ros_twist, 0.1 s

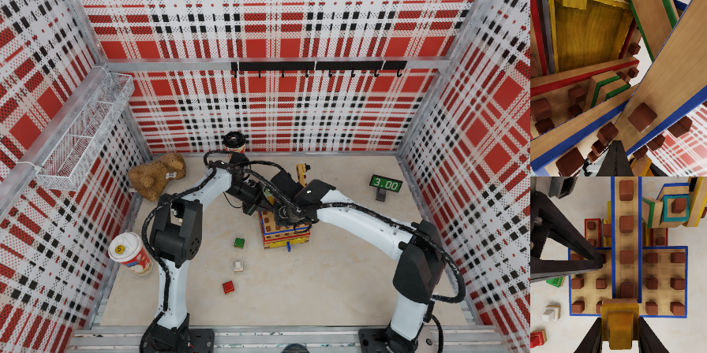R 319 -9 172, 40 12 -91, 16 -98 -6, 31. L 373 32 136, -15 -79 -59, 41 -60 69, 0. Camera -122 57 899, 64 0 -77, -1 -100 -1

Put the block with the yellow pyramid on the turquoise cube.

right_twist: {linear: {x: -0.009, y: -0.007, z: -0.008}, angular: {x: -0.03, y: 0.05, z: -0.01}}
right_gripper: {position: 0.017}
left_twist: {linear: {x: 0.000, y: 0.000, z: 0.000}, angular: {x: 0.00, y: 0.01, z: -0.03}}
left_gripper: {position: 0.000}
